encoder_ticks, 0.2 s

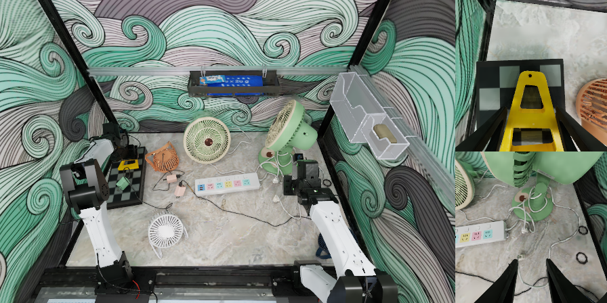R joints 2 63 48 -32 2 2, 317 -299 169, 69 -1 -73, -1 -100 0, 42. L joints 15 127 104 -39 3 5, 523 436 74, 46 8 -89, 16 -99 0, 68. Camera -128 -68 867, 65 2 -76, 1 -100 -2
2067,2765,2589,1689,2070,2069,42,2219,3497,3231,1599,2077,2107,68

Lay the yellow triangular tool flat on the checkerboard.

2067,2765,2589,1689,2070,2069,42,2227,3510,3224,1612,2076,2104,85
